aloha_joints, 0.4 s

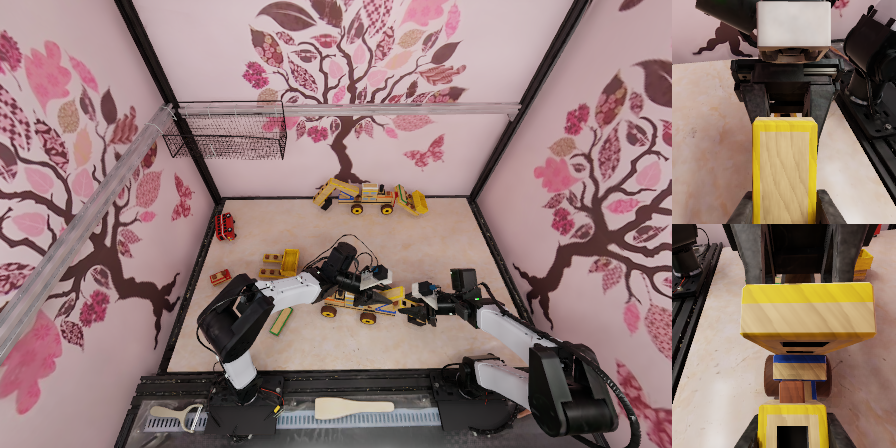R joints 3 66 21 -13 -66 -56, 195 -142 116, 16 93 -34, 98 -17 0, 31. L joints -45 100 55 11 52 27, 209 -92 154, -19 -92 -35, -98 20 1, 31. Camera -123 63 887, 63 -1 -77, -2 -100 0
[-0.779, 1.738, 0.958, 0.200, 0.900, 0.463, 0.34, 0.053, 1.158, 0.369, -0.229, -1.159, -0.974, 0.33]

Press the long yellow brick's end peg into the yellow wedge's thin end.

[-0.748, 1.696, 0.931, 0.182, 0.933, 0.498, 0.19, 0.044, 1.075, 0.380, -0.181, -1.219, -0.865, 0.19]
